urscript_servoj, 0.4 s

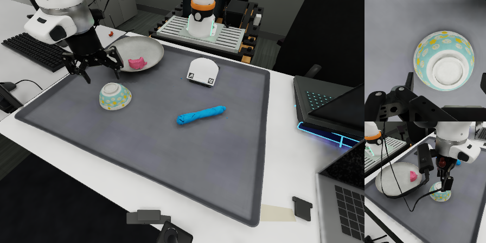R joints -8 32 0 -98 -4 129 -47, 659 -95 86, -3 -5 -100, -65 76 -1, 88. Camera 900 302 416, -51 -23 -83, -43 90 2
servoj([-0.1354, 0.5513, 0.0080, -1.7175, -0.0687, 2.2600, -0.8134])
rq_move(0)

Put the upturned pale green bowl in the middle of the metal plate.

servoj([-0.1653, 0.5434, 0.0294, -1.7415, -0.0285, 2.2916, -0.8435])
